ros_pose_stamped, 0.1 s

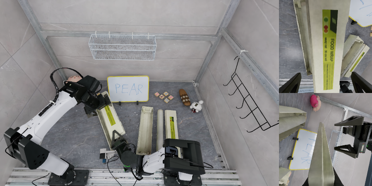R 179 58 180, 88 47 -1, -12 25 96, 22. L 295 134 227, 21 -29 -93, 43 -83 35, 93. Camera -119 -53 869, 64 -2 -77, 0 -100 2
right_pose: {position: {x: 0.1790, y: 0.0584, z: 0.1800}, orientation: {x: 0.280, y: 0.654, z: 0.547, w: 0.441}}
right_gripper: {position: 0.0217}
left_pose: {position: {x: 0.2954, y: 0.1344, z: 0.2267}, orientation: {x: 0.954, y: 0.238, z: 0.071, w: 0.168}}
left_gripper: {position: 0.0934}

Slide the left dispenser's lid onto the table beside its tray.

right_pose: {position: {x: 0.1790, y: 0.0585, z: 0.1801}, orientation: {x: 0.280, y: 0.654, z: 0.547, w: 0.441}}
right_gripper: {position: 0.0041}
left_pose: {position: {x: 0.3054, y: 0.1261, z: 0.2102}, orientation: {x: 0.957, y: 0.226, z: 0.047, w: 0.176}}
left_gripper: {position: 0.0930}
